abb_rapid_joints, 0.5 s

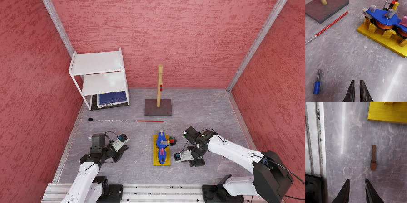R joints 38 79 45 -58 -12 -60, 138 -156 62, -14 14 -98, 98 13 -12, 26. L joints 2 47 18 -24 39 40, 210 204 90, 49 -62 -62, -79 -61 -1, 9. Camera -116 57 901, 63 0 -77, 1 -100 1
T_ROB_R: MoveAbsJ [37.8,78.9,45.4,-58.0,-11.7,-59.6], vmax, fine, tool0;
T_ROB_R: g_MoveTo 25.6;
T_ROB_L: MoveAbsJ [1.5,46.7,17.7,-23.5,39.2,40.4], vmax, fine, tool0;
T_ROB_L: g_MoveTo 8.6;

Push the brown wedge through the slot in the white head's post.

T_ROB_R: MoveAbsJ [37.2,79.4,45.2,-50.7,-9.5,-61.0], vmax, fine, tool0;
T_ROB_R: g_MoveTo 26.8;
T_ROB_L: MoveAbsJ [1.5,46.7,17.7,-23.6,39.2,40.6], vmax, fine, tool0;
T_ROB_L: g_MoveTo 8.3;
